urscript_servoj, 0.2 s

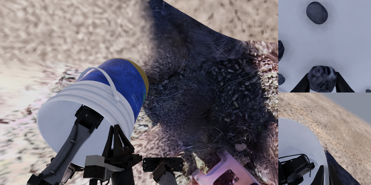R joints 49 68 89 -34 39 -20, 295 -45 453, 97 17 -19, 24 -85 46, 10. L joints -31 106 78 -31 1 10, 400 -6 93, 43 -28 -86, -64 -77 -8, 42. Camera 428 -104 948, -7 -1 -100, 0 -100 1
servoj([0.8586, 1.1787, 1.5446, -0.5877, 0.6771, -0.3498]) # right
rq_move(226) # right
servoj([-0.5358, 1.8503, 1.3679, -0.5351, 0.0229, 0.1677]) # left
rq_move(139) # left

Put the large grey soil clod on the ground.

rq_move(255) # right
servoj([-0.5345, 1.7931, 1.3647, -0.5862, 0.0277, 0.1776]) # left
rq_move(156) # left
